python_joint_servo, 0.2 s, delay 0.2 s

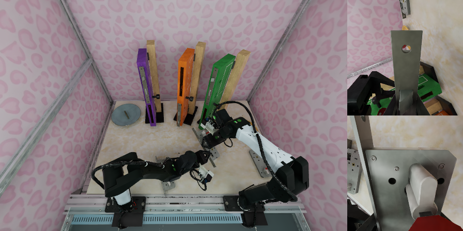R joints 24 85 72 -61 -17 -5, 271 -131 163, 13 38 -91, 53 -80 -27, 68. L joints -67 97 43 37 -10 105, 212 -124 151, 52 -80 -30, 10 40 -91, 20. Camera -111 59 883, 63 0 -78, -1 -100 0
right.servo_j([0.416, 1.482, 1.261, -1.056, -0.302, -0.085])
right.gripper.move(0.068)
left.servo_j([-1.171, 1.690, 0.757, 0.646, -0.166, 1.832])
left.gripper.move(0.020)

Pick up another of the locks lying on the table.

right.servo_j([0.421, 1.483, 1.266, -1.057, -0.294, -0.081])
right.gripper.move(0.093)
left.servo_j([-1.171, 1.695, 0.751, 0.647, -0.171, 1.826])
left.gripper.move(0.000)
